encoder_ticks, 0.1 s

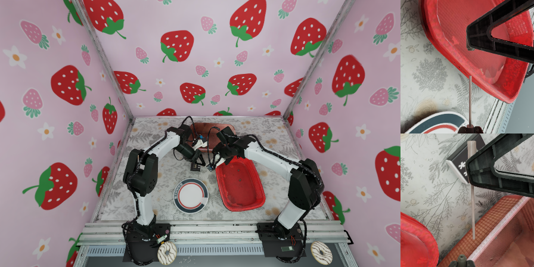R joints 39 99 80 -42 -8 -99, 322 -17 137, 28 41 -87, 57 65 50, 6. L joints -23 110 86 -65 49 17, 283 47 134, -29 -71 -64, -51 -45 73, 4. Camera -124 63 878, 63 0 -77, -1 -100 0
2488,3174,2953,1575,1959,923,6,1785,3300,3026,1307,2609,2240,4

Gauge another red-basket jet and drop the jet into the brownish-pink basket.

2492,3176,2961,1587,1953,923,1,1785,3300,3026,1307,2609,2240,0
